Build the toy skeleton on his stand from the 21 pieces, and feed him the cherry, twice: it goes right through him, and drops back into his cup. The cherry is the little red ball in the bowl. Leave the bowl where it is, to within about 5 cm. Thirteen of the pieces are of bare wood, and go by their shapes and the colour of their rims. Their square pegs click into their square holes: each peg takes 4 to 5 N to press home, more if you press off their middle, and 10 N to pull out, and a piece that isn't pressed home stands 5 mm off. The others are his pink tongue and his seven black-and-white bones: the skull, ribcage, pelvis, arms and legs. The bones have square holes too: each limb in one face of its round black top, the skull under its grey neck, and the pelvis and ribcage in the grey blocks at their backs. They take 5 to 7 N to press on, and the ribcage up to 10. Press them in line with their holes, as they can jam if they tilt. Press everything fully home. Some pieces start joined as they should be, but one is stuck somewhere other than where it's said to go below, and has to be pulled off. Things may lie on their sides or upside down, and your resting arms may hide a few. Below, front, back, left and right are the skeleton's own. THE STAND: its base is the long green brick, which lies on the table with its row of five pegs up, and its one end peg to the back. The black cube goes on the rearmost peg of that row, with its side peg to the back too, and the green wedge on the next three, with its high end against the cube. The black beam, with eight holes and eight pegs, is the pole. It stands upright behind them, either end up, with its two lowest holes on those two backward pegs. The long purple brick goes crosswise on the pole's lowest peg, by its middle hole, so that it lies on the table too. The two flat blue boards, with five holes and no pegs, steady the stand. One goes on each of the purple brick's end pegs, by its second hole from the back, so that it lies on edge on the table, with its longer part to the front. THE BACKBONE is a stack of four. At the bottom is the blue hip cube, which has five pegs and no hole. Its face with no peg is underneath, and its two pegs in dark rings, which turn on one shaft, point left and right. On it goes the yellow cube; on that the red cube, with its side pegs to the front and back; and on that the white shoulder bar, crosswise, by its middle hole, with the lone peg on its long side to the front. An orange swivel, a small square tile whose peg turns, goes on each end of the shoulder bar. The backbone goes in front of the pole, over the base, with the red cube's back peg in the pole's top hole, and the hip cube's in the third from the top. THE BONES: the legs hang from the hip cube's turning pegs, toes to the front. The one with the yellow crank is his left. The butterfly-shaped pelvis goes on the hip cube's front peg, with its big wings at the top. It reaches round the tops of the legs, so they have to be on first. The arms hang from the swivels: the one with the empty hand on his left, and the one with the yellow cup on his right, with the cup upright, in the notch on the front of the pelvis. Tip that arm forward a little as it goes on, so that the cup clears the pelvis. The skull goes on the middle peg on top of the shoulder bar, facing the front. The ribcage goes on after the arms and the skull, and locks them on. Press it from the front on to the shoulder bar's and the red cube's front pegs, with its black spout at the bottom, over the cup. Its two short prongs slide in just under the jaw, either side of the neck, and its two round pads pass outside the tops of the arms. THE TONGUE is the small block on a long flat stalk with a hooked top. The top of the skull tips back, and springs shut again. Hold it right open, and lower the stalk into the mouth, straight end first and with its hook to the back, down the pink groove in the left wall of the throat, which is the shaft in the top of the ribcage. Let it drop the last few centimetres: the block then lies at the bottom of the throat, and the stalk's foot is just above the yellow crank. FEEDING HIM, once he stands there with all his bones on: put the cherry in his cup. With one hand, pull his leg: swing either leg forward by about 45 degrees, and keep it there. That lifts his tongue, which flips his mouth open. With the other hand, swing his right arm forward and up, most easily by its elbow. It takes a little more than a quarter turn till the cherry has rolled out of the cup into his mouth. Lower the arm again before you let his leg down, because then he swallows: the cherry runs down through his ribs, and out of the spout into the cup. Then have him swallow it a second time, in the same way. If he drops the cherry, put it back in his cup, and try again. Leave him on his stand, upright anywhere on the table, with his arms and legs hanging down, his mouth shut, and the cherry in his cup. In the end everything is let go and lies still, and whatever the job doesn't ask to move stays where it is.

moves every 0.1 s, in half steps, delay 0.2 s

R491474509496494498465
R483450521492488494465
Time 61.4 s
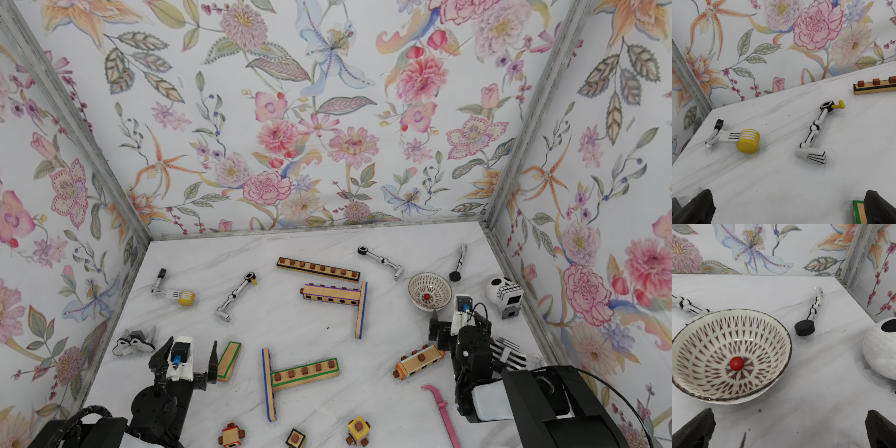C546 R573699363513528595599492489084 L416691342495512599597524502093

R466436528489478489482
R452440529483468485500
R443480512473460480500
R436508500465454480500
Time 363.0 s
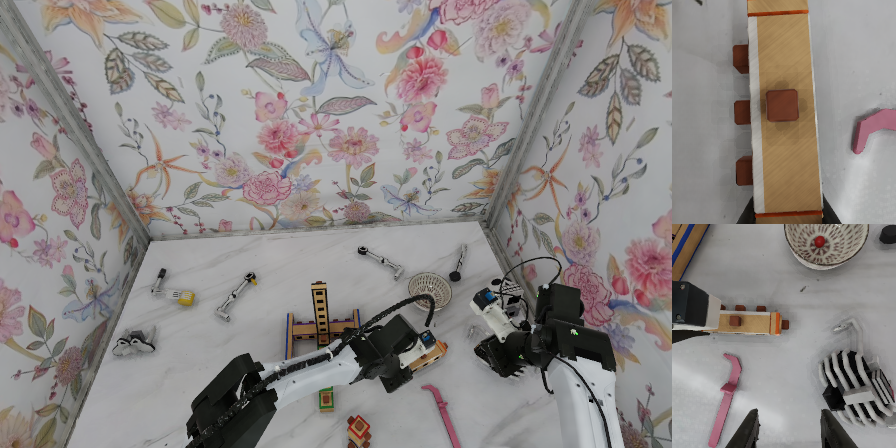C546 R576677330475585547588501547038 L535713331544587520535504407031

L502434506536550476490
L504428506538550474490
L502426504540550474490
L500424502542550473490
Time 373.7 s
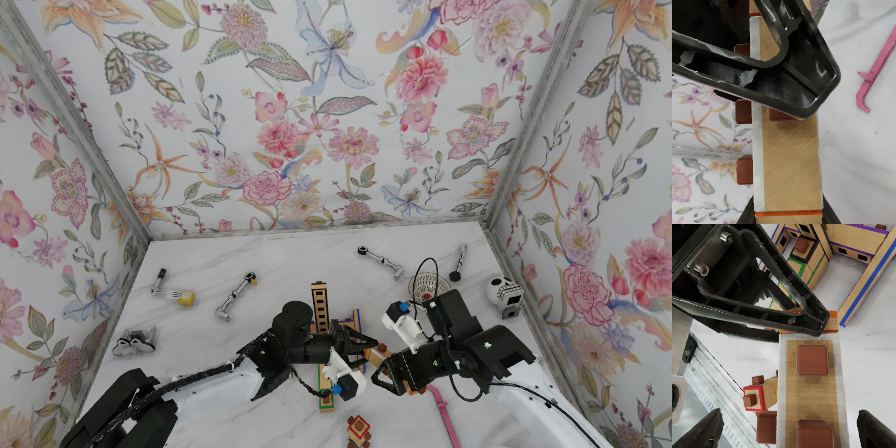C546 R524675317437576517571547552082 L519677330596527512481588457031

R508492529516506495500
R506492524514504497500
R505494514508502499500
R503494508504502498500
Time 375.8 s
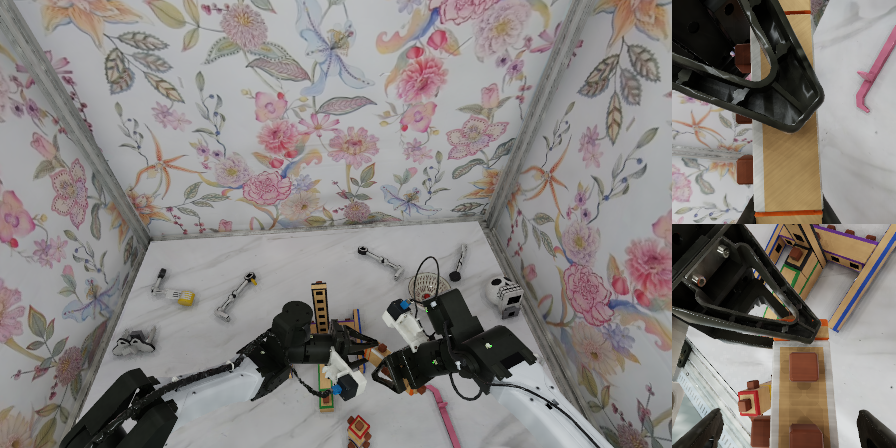C546 R524675318438576520572545553063 L519677330596527512481588457031

R500498502500500500460
R498498502502500500460
R500498502502500500460
R500498502502500500460
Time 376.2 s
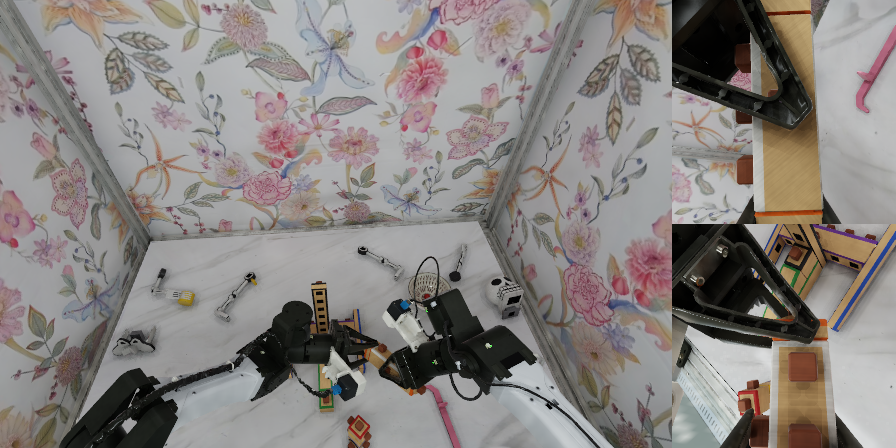C546 R524675318438576520572545552042 L519677330596526512481588457031

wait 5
R494500494504484496490 L500500500500500500516
R489502487508468495490 L500500500500500500516
R485502481512454493490 L474492496500500500514
R479500477512446493490 L448488493
R476494472512442495490 L432480492494498502500
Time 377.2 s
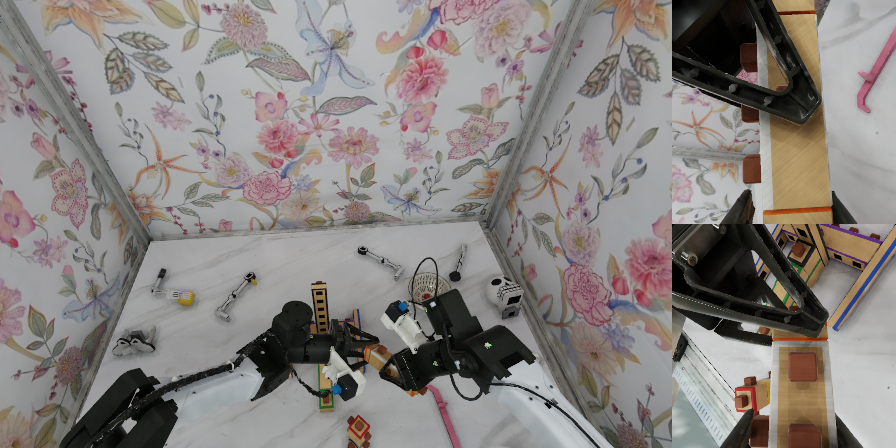C546 R524677317438577517568541560042 L519677330596527512481588457045

R476490470512442497490 L433466490490496501500
R478494469510442499490 L443472488478492505500
R482498463508442497490 L447486489467488510500
R485506457504440494490 L438496502461480514500
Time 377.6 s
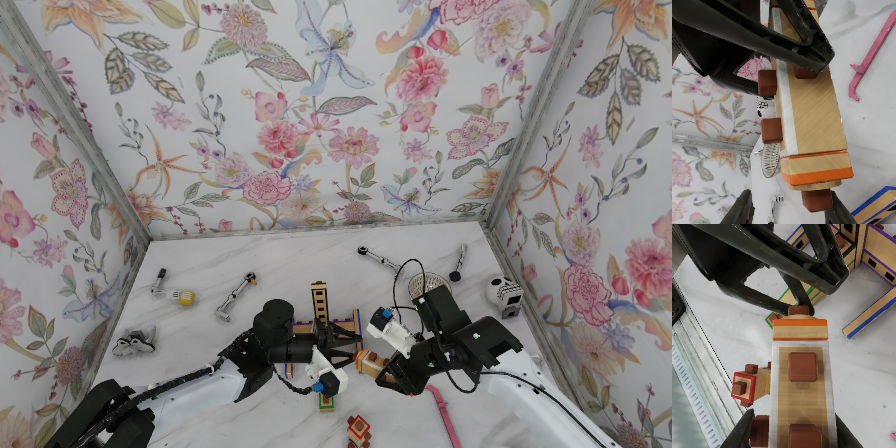C546 R521676316436577508550534580042 L509675330595528514482586452045

R487508451502440494490 L425500511461474516500
R489506449500442496490 L414500523465470516500
R486494463506446502490 L414508523465470518500
R486488473506456506490 L431514516469476516500
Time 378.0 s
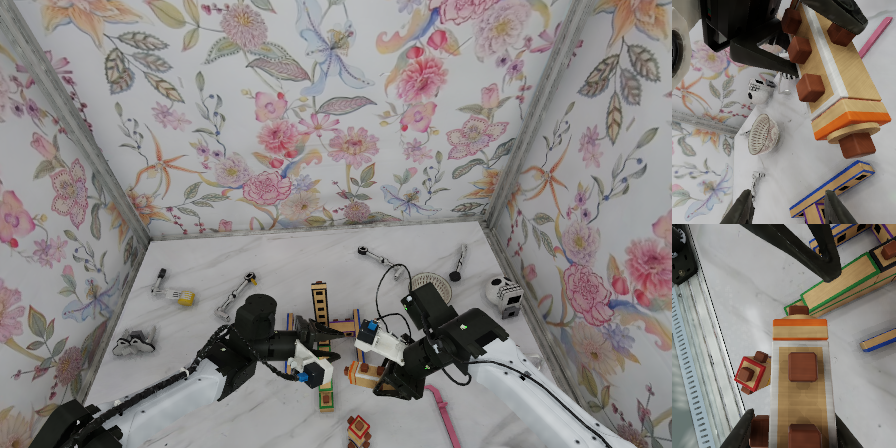C546 R519678311440579492525529592042 L496674333591536521485575435045

R484488475505456508490 L433510520473474514500
R484490473503456508490 L430502526477472511500
R482488475501460508490 L434492528481474509500
R482488473501458508490 L432486534484470507500
